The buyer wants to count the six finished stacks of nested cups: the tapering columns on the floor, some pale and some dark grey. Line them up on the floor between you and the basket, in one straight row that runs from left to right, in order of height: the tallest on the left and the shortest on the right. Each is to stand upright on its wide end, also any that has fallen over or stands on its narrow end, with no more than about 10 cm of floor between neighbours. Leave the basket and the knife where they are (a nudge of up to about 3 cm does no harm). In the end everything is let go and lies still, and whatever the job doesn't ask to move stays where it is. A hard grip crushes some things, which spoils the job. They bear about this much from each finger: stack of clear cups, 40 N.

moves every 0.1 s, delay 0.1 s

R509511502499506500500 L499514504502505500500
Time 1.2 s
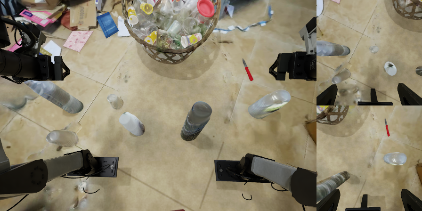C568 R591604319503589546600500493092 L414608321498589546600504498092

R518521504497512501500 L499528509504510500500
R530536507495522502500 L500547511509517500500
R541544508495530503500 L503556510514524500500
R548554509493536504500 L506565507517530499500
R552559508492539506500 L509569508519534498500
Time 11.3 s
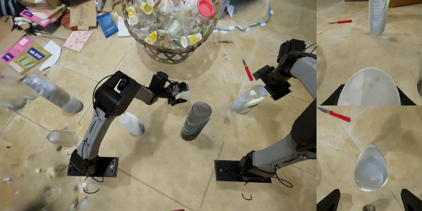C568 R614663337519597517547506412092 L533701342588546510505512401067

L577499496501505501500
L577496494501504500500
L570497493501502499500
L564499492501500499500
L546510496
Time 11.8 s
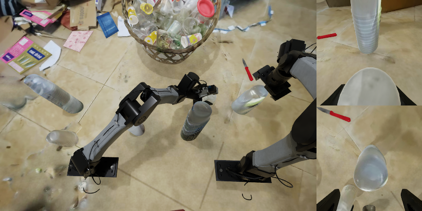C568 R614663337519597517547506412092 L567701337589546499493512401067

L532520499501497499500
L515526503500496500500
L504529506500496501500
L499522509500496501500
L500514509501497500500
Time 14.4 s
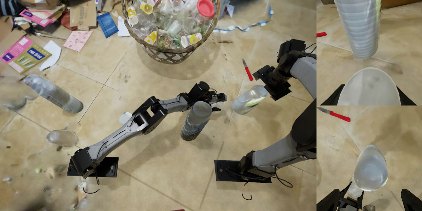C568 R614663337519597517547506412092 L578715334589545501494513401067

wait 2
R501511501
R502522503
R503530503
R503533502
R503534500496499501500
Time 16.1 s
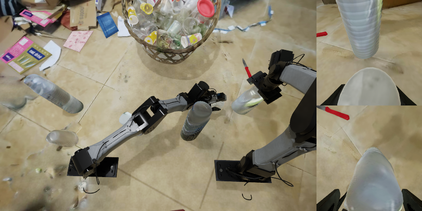C568 R615677340520596519549507413092 L578715335589546501495513401067

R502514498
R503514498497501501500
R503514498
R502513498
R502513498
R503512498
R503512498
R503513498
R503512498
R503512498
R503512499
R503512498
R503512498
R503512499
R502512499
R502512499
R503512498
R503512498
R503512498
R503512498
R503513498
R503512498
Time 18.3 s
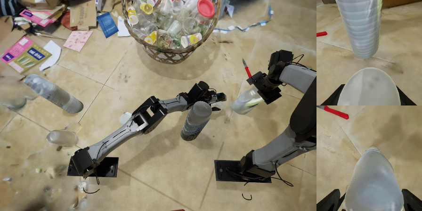C568 R615678340520596518549506413092 L578715335589546501495513401067

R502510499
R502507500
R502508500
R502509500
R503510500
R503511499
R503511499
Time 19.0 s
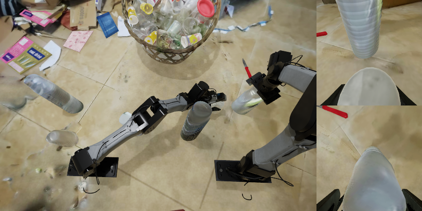C568 R615679340520596518549506413092 L578715335589546501495513401066

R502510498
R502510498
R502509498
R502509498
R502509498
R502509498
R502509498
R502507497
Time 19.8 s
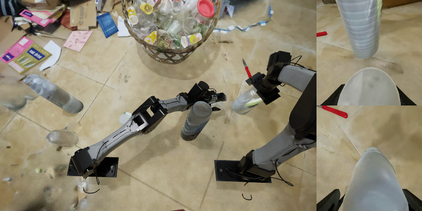C568 R615680340519597517549506413092 L578715335589546501495513401066

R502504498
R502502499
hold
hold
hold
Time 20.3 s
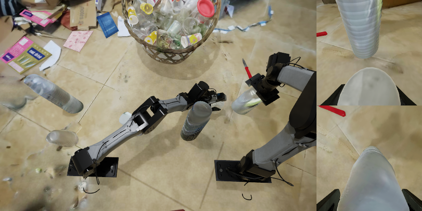C568 R615681339519597516548505413092 L578715335589546501494513401066

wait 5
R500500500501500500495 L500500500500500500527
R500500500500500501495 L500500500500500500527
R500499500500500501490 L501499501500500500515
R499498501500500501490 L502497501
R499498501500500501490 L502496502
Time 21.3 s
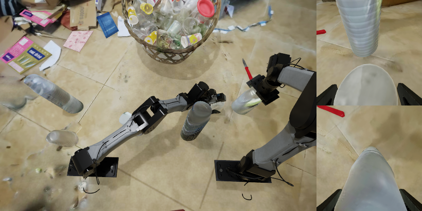C568 R616682339519597516548505413083 L577716334588547500494512401092

R499498501500500501490 L503495502
R499498501500500501495 L503495502
R499498501500500501495 L503495502
R499498501500500501495 L503495502
R499498501500500500505 L503495502
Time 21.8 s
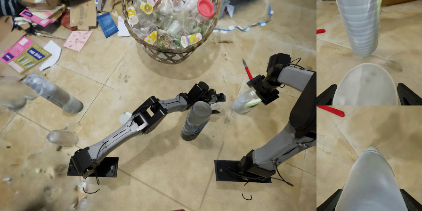C568 R616682339519597516548505413082 L577716334588547500494511401092

R499498502 L503495502
R499498502 L503495502
R499498502 L496487502
R499498502 L489481501
R499498502 L478468501
R499498502 L474450504
R499498502 L463434508502499498500
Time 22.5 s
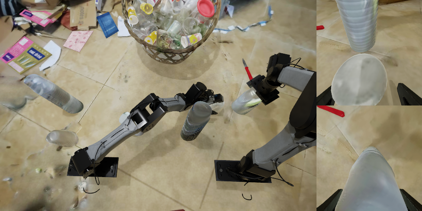C568 R616682339519597516548505413082 L572714333587549500494509401092

R499498503 L453428508503499499500
R499489503 L441434506502498501500
R500481502 L436440505502497502500
R500468506503499500500 L432450500501497503500
R500455512505498498500 L429456496501496504500
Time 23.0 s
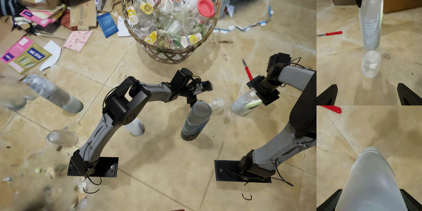C568 R615681337518598512548502412082 L551688337586550505499510401092

R491442528509494496500 L427461492500496505500
R485431542513491494500 L426463490500495506500
R468431553515485491500 L425466486501495506500
R456436556514481490500 L425469483501494506500
R444442549514478489500 L424475480500493507500
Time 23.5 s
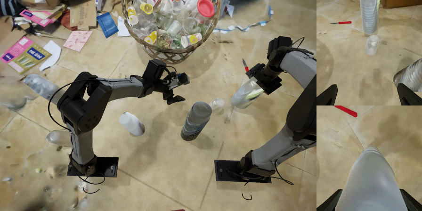C568 R608666347519597517557503418082 L520672335581558511508508401092

R439447542514477490500 L423479478500492507500
R433455526512476491500 L422485476500492507500
R430456517512476492500 L422489474500491508500
R426460506511476494500 L422495473499491509500
R424460500512476495500 L423498473499490509500
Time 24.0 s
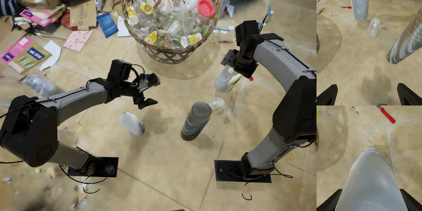C568 R578655358518593532582504443082 L487661326572566519521505402092

R423468496511476498500 L422503473499490510500
R423477492509475499500 L422507472499490510500
R424491490506475501500 L422512473499491510500
R424501488503475501500 L423516473499492510500
R425513486499474502500 L425520473498493510500
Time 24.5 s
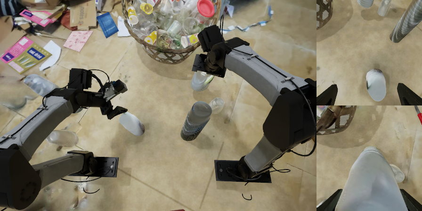C568 R544651355507591542597504475082 L453660316559576528540502409092

R423524485496473501500 L426522472498493510500
R421527485495472502500 L426524472497494511500
R417522486495471503500 L427526471497495511500
R415512487496470503500 L427529471495495510500
R413508485495469503500 L427530471493495510500
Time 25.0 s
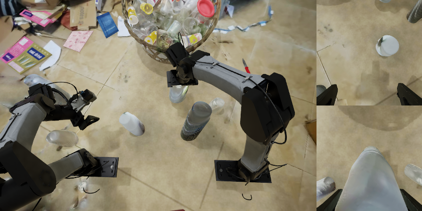C568 R514664347495595532599502510082 L420666306544583534559502419092

R421506483495470502500 L426527473493496510500
R427506483496472502500 L425524474493496510500
R444510488497478502500 L424523473492495509500
R456514491499483503500 L425522472490494508500
R473516495499489503500 L427523472490493507500
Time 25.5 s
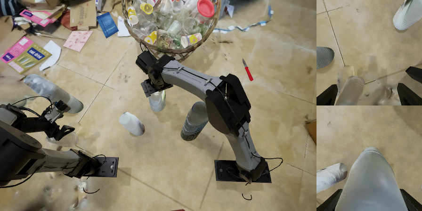C568 R487672340488597521591502542082 L388674297530590532571501430092

R482516497500493503500 L429525472490492506500
R485511501501495504500 L441528476491493505500
R488509499501496504500 L452530480492494503500
R491510497500497503500 L471530486493497501500
R494512495 L481530490494498500500
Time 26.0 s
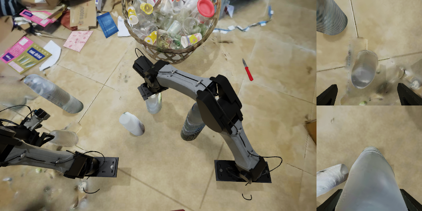C568 R483678341485597520588504548082 L361683289519595527579501439092

R496511493 L493527494496499499500
R496508493 L498524495497499499500
R495505494 L501517495497499498500
R494503495 L505513495497499497500
R494503495 L506511494497499497500
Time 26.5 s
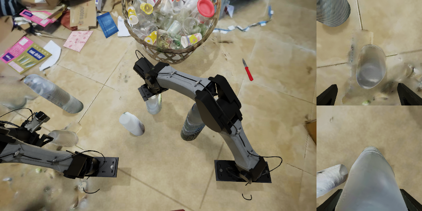C568 R483680341485597520588504548082 L357689288516595525580502440092

R494503495 L506510495498499497500
R494503495 L506510495498499497500
R494503495 L506510495498499497500
R496503494 L506510495498499497500
R497502495 L506510495498499497500
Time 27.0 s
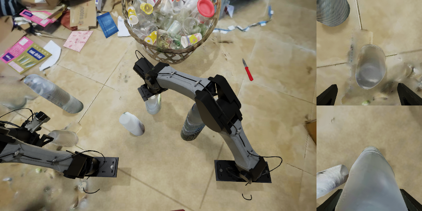C568 R483681340484597520587505549082 L356690288517596524580502440092

R498501497 L506508495498499497500
L506506496
L505504497
L505504498
L505504498
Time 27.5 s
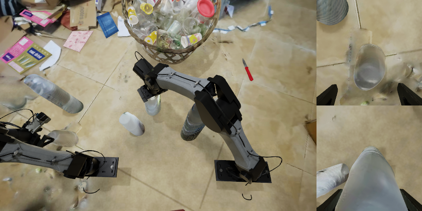C568 R482681339484597519587505549082 L357691288518596524580500440092

L504503498
L503502499
L503502499
L503502499
L503502499
L503502499
L502501499
hold
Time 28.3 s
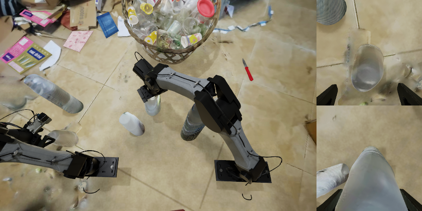C568 R482681339483597519587505549082 L358692287518596523580499440092

hold
hold
R500499500500500500514 L500512500
R500499500500500500511 L498523501
R500499500500500500507 L502532501
L505533502
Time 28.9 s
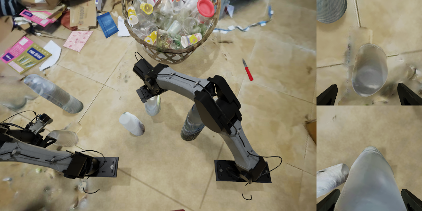C568 R482681339483597519587505549092 L357697288518596523580500440092

L506528503
L506524504
R501489499 L505519504
R502478498 L505516504
R504460496 L504509505
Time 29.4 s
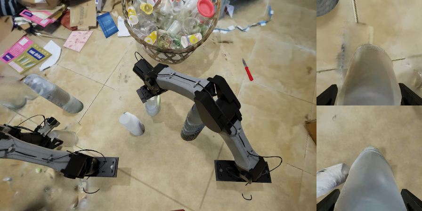C568 R483682339484597518587505549092 L358708287518596523581499442092

R502440498503500502500 L504503505
R511424501506502506500 L502500504500502500495
R521416503509504508500 L501500504500502500495
R544422499509508507500 L501500504500502500490
R566439494507511503500 L501499504500502500490
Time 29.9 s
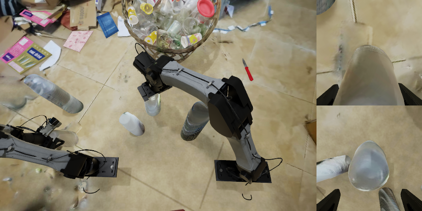C568 R487664334484597518587505549092 L358710287519596523581498442086

R580452495506514501500 L501499504500502500490
R581456495506515500500 L500499504500502501490
R579453494507515500500 L500499504500502501495
R579451493508515499500 L501499504500502500495
R580452493508515499500 L501499504500502500495
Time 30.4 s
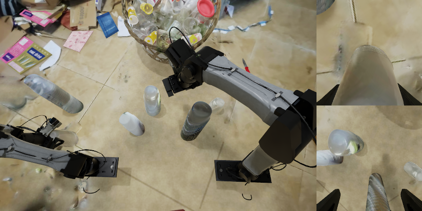C568 R516645330485595526593506535092 L358710287519596523581498442079

R581454492508515498500 L500499504500502501505
R581457491508514498500 L500499504
R580459491508513497500 L501499504
R580460489507513497500 L501490504
R579460488507512497500 L501481504
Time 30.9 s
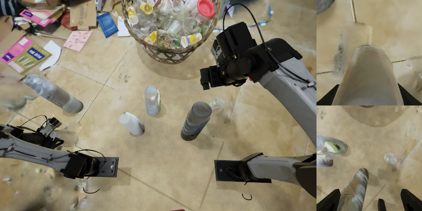C568 R548627326491593536599504516092 L358710287519596523581498442079

R576458489507511497500 L502469507
R572452490509509498500 L501457511502502503500
R560454491509506499500 L510453525504503505500
R550459491508504499500 L524456535505504504500
R536468493507502499500 L545465546505505501500
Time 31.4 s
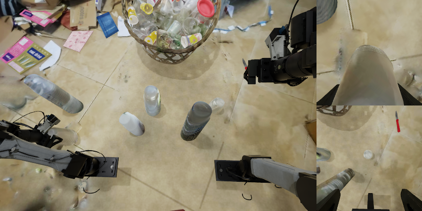C568 R580613322501591541600500496092 L363700290520596521580496440079

R528474494506501499500 L557471553506504499500
R521479495504500500500 L562475557506503498500
R517482496504500500500 L562477559507501497500
R510487498503500500500 L562479559507500497500
R505491499 L564480558507499496500
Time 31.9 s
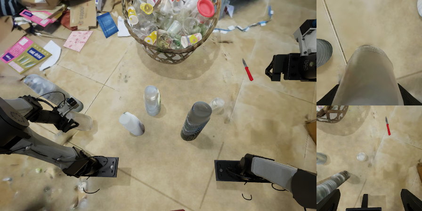C568 R590606320503589545600500493092 L387693309524595520572497430079

R503493499 L565479557507499495500
R503493499 L566478557507499494500
R503493499 L566475558507498494500
R503493499 L564471562507498495500
R503493499 L563469566508498495500
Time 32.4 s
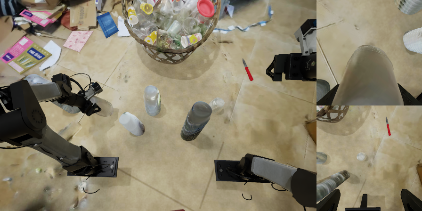C568 R590606320503589545600500494092 L414690329528593522567498425079

R503493499 L564471564507499494500
R503493499 L566475559505499494500
R503494499 L567475557505499494500
R502496499 L569473555505499494500
L570473552504499495500
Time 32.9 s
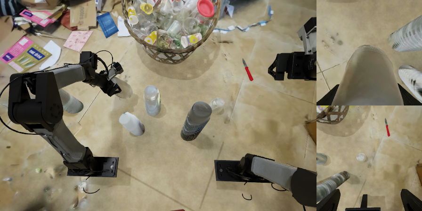C568 R591605320503589546600500493092 L441683352534590527563500423079

L573475546503500496500
L575476542503500496500
L579481532503500497500
L582484524503499498500
L583492508
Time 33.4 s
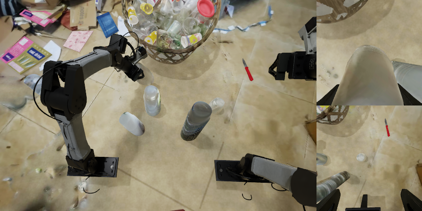C568 R591604320503589546600500493092 L472678367538588528560499420079

L582498497501498500500
L578505486500498501500
L576509481500498501500
L572513475500498502500
L571516472500498503500
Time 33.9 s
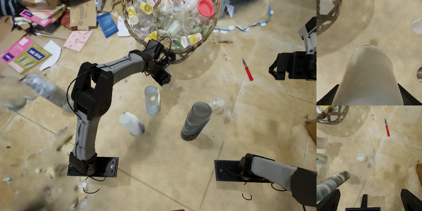C568 R591604319503589546600500493092 L504684360537590524558498418079

L569519470499498504500
L568521470499499505500
L560522472498499505500
L555521475499499505500
L544516482500499504500
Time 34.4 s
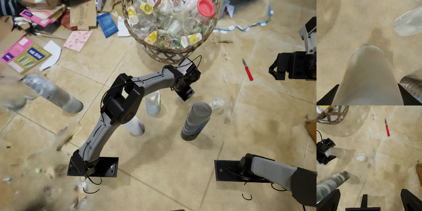C568 R591604319503589546600500493092 L530697343529594516555497416079

L538513487501499502500
L530509492502499501500
L525507495502500500500
L517506499
L513505501
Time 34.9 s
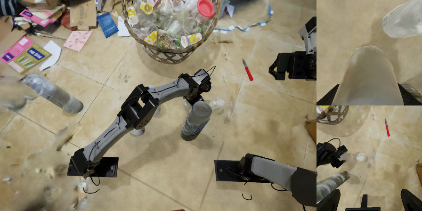C568 R591604319503589546600500493092 L541707337524596513555498416079

L510503501503500499500
L511501502503500499500
L511498502503500498500
L510498501503501499500
L508498500503501499500
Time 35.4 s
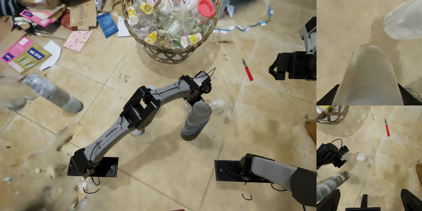C568 R591604319503589546600500493092 L542710337524596513555498417079

L509497500503501499500
L508498500
L507498499
L507498499
L507498499
L507497499
L507498499
L507497499
L507497499
L507497499
L507497499
L507498499
L507497499
